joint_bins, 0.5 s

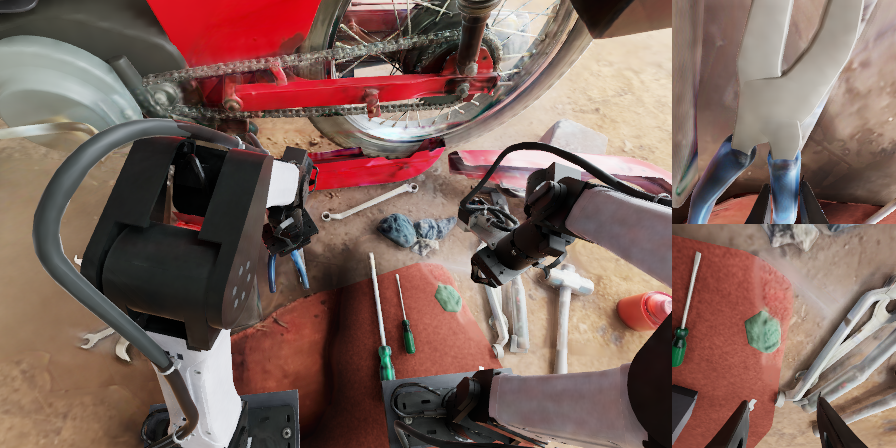R joints -26 92 48 -47 0 -51, 221 -288 154, 0 0 -100, 42 -91 0, 44. L joints -17 120 66 -38 2 -42, 321 81 81, -4 -1 -100, 44 -90 0, 17. Camera 72 43 703, 44 -9 -90, -9 -99 6

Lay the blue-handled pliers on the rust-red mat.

128 128 128 128 128 128 122 101 95 82 147 128 115 12
